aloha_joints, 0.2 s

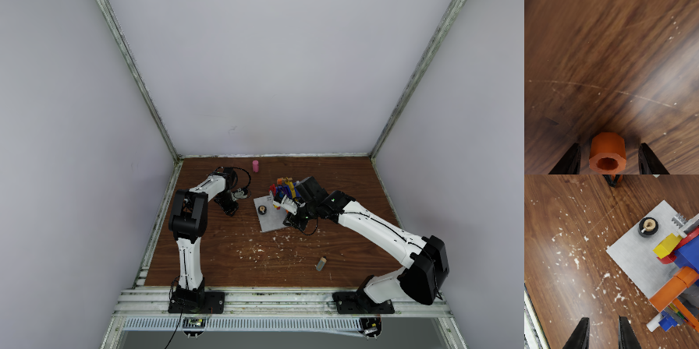R joints 41 84 73 -48 -14 -16, 245 -33 188, 20 50 -84, 88 -47 -7, 26. L joints -11 121 87 -56 0 39, 386 227 18, 0 0 -100, -78 -62 0, 51. Camera -130 49 910, 64 2 -77, 0 -100 -2
[-0.197, 2.112, 1.521, -0.981, 0.001, 0.688, 0.54, 0.712, 1.467, 1.269, -0.835, -0.244, -0.276, 0.28]

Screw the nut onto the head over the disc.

[-0.197, 2.112, 1.521, -0.980, 0.001, 0.688, 0.15, 0.712, 1.467, 1.269, -0.835, -0.244, -0.276, 0.28]
